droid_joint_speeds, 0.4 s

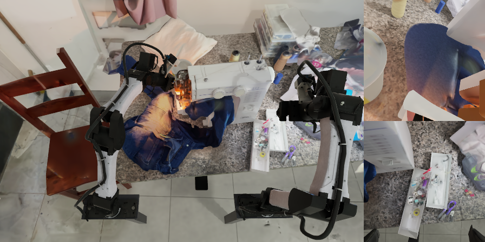R joints -14 78 98 -85 -6 -12, 273 -359 297, 45 -1 -89, 0 -100 1, 92. L joints -16 129 112 -32 47 12, 504 32 167, 23 -83 -51, -80 -46 39, 0. Camera -106 20 966, 46 0 -89, -1 -100 -1

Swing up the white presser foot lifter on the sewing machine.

[0.00, 0.00, 0.00, 0.00, 0.00, 0.00, 0.00, 0.00, 0.02, 0.04, -0.03, 0.01, 0.01, 1.00]
